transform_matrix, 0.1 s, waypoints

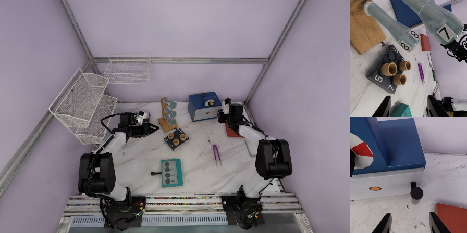R 493 -268 146, 81 10 -58, 11 -99 -2, 47. L 361 164 166, 36 -83 -42, -22 -52 83, 42. Camera -120 54 882, 63 -1 -78, -1 -100 1
right matrix: 0.578 0.109 0.809 0.493 0.048 -0.994 0.100 -0.268 0.815 -0.019 -0.580 0.146; gripper: 0.047
left matrix: 0.906 -0.220 0.362 0.361 0.206 -0.519 -0.830 0.164 0.371 0.826 -0.424 0.166; gripper: 0.042

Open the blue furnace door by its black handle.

right matrix: 0.567 0.074 0.820 0.498 0.042 -0.997 0.061 -0.277 0.823 0.000 -0.569 0.157
left matrix: 0.793 -0.528 0.305 0.301 -0.129 -0.634 -0.762 0.175 0.596 0.565 -0.571 0.166
